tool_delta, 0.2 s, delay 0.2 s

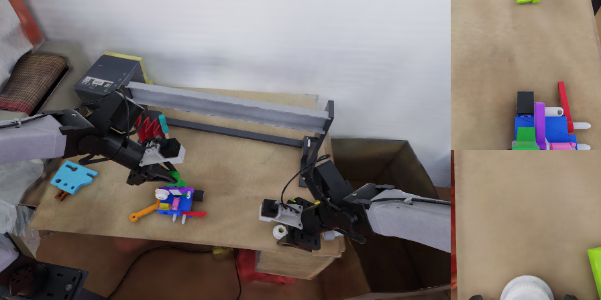R 137 657 230, -50 86 7, 16 1 99, 53. L -123 565 328, 71 70 -8, -13 2 -99, 14. Camera 673, 0 81 58, 100 0 0

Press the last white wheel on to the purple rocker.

R499502501499499500501 L474514506495490494486
